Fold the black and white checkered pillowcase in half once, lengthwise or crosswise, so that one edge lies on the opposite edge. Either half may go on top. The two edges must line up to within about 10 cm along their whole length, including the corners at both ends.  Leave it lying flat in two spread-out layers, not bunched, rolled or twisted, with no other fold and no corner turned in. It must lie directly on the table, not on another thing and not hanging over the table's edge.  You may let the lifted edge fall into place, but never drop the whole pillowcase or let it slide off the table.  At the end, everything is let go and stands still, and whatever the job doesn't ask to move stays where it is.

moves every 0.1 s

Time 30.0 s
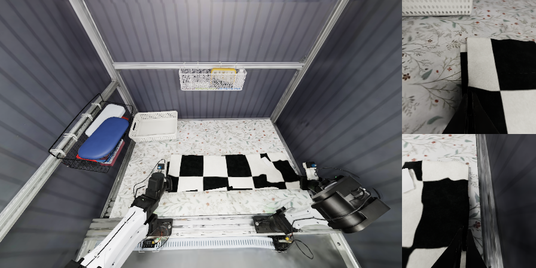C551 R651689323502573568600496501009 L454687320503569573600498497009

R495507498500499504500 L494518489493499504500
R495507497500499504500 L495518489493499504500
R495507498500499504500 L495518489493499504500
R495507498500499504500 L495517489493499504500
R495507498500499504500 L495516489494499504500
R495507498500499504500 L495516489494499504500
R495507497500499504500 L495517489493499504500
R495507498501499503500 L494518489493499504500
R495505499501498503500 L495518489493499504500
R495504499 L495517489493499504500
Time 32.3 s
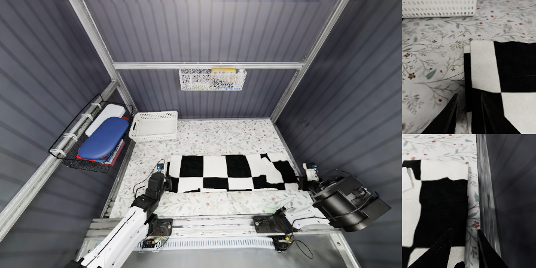C551 R651690323502573569600495502041 L452687320500568573600501500041

R493504499499500504500 L500518488493502501500
R492504499499500504500 L501518488493502501500
R492485499499500504500 L502499489492502501500
R492466500499500505500 L502481490492502501500
R492449507499500505500 L501464497492502501500
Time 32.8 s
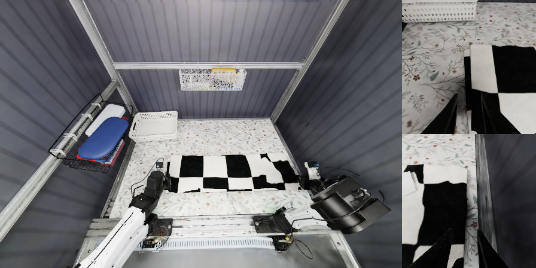C551 R653683324504572569600493502042 L453680322500566575600500500041

R491443513499500505500 L501460502492502501500
R485450515497500508500 L500468503488502502500
R480457516495501511500 L501476503485503503500
R481476508494502512500 L502494497485504503500
R483491500495503511500 L504509491487505502500
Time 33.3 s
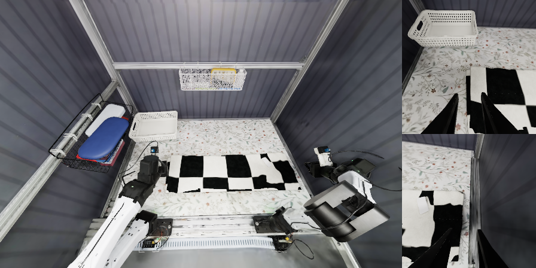C551 R654662331505570571599490503042 L451659329498565576600500503041

R484504494495503510500 L504524485487505502500
R485506494495502509500 L505523486489505501500
R487505496496501507500 L505520488490505501500
R488504496497501506500 L505520488490505501500
R489503497497501506500 L505520489490504501500
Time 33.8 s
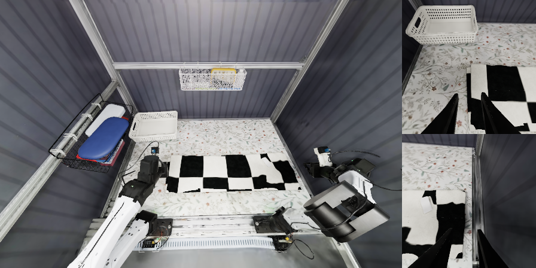C551 R653663331503572570600494502042 L451660328498567574600501502041

R489503497497501506500 L505519489491504500500
R489503497497501505500 L505519490491504500500
R490502498498501505500 L505519490491504500500
R490502498498501505500 L505519490491504500500
R490502498498500505500 L505519490491504500500
R490502498498500505500 L505519490491504500500
